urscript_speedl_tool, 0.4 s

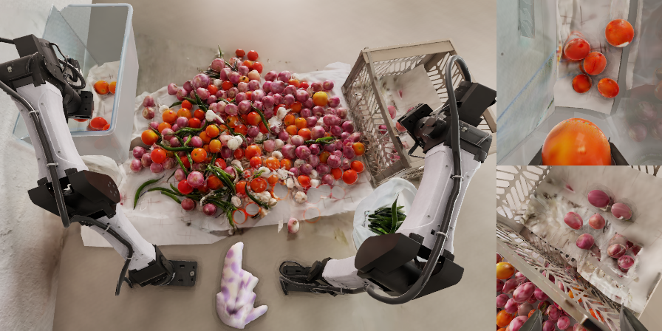R 449 578 327, 33 77 55, 68 22 -70, 57. L -461 611 376, -29 93 22, 96 27 12, 40. Camera 837, 1 94 34, 100 -1 0

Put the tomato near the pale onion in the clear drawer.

speedl(in_tool([0.000, 0.000, 0.000, 0.00, 0.00, 0.00]), a=5) # right
rq_move(98) # right
speedl(in_tool([-0.027, 0.014, 0.111, -0.01, -0.31, 0.10]), a=5) # left
rq_move(151) # left
